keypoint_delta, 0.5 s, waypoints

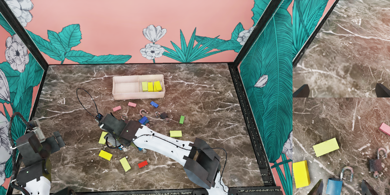R -141 824 283, -37 87 33, 59 -5 81, 53. L -416 782 244, -33 67 67, 90 0 44, 91. Camera 920, 0 87 49, 100 0 0

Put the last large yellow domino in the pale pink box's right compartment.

R441524443491496458466504482 L500500500500500500500500500
